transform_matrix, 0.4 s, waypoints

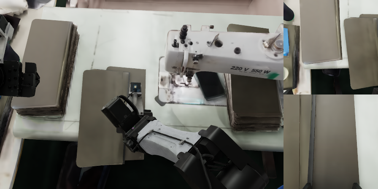R 315 25 17, 58 5 -81, 3 -100 -4, 49. L 274 274 311, 46 0 -89, -1 -100 -1, 91. Camera 15 -14 822, 42 2 -91, 6 -100 0
right matrix: 0.815 0.030 0.579 0.315 0.000 -0.999 0.052 0.025 0.580 -0.042 -0.814 0.017; gripper: 0.049
left matrix: 0.890 -0.009 0.456 0.274 -0.013 -1.000 0.004 0.274 0.456 -0.009 -0.890 0.311; gripper: 0.091

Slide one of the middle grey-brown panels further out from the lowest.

right matrix: 0.826 0.025 0.563 0.312 0.023 -1.000 0.011 0.029 0.563 0.004 -0.827 0.014
left matrix: 0.889 -0.002 0.457 0.274 -0.009 -1.000 0.012 0.275 0.457 -0.015 -0.889 0.311; gripper: 0.092
